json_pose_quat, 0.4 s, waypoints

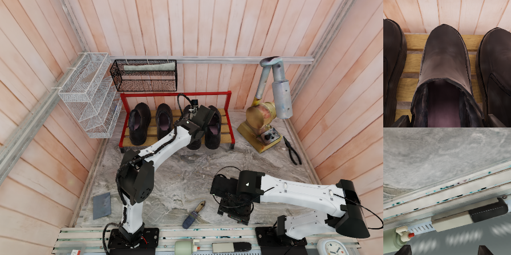R 47 -79 131, -16 7 -98, -37 -93 0, 60. L 456 52 217, 80 5 -60, 6 -100 0, 68. Camera -120 78 871, 64 -2 -77, -1 -100 1
{"right": {"position": [0.047, -0.079, 0.131], "rotation": [0.018, -0.978, 0.190, 0.087], "gripper": 0.060}, "left": {"position": [0.456, 0.052, 0.217], "rotation": [0.016, -0.894, -0.028, -0.447], "gripper": 0.068}}

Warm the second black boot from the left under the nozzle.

{"right": {"position": [0.047, -0.080, 0.131]}, "left": {"position": [0.459, 0.054, 0.217], "rotation": [0.021, -0.891, -0.034, -0.453], "gripper": 0.028}}
